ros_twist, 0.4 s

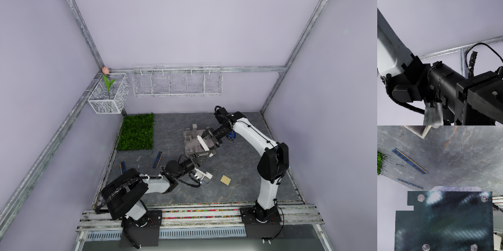R 319 -26 195, -19 71 -68, -80 -52 -32, 69. L 232 -33 256, 42 -87 26, 41 -7 -91, 1. Camera -110 73 889, 63 -2 -77, -3 -100 0

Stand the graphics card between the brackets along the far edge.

right_twist: {linear: {x: 0.001, y: -0.002, z: -0.001}, angular: {x: 0.02, y: 0.03, z: -0.02}}
right_gripper: {position: 0.088}
left_twist: {linear: {x: 0.000, y: 0.000, z: -0.001}, angular: {x: 0.00, y: 0.00, z: 0.00}}
left_gripper: {position: 0.000}
